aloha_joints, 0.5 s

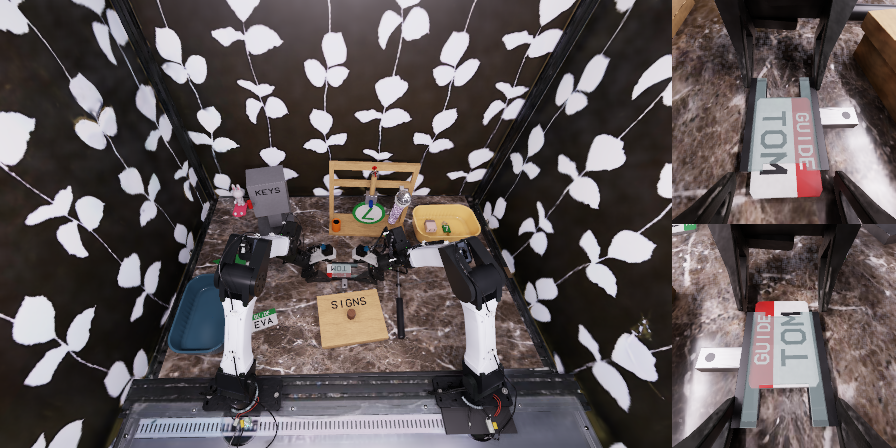R joints 22 124 69 -4 -48 -51, 377 -21 13, 5 82 -57, 100 -6 1, 70. L joints -12 124 75 -27 51 73, 381 84 13, -3 -79 -61, -100 4 -1, 76. Camera -131 74 873, 64 -2 -77, -1 -100 1
[-0.213, 2.163, 1.318, -0.464, 0.892, 1.277, 0.81, 0.381, 2.156, 1.200, -0.062, -0.839, -0.890, 0.74]

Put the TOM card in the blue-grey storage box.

[-0.211, 2.159, 1.312, -0.464, 0.893, 1.295, 0.45, 0.381, 2.153, 1.197, -0.069, -0.843, -0.898, 0.62]
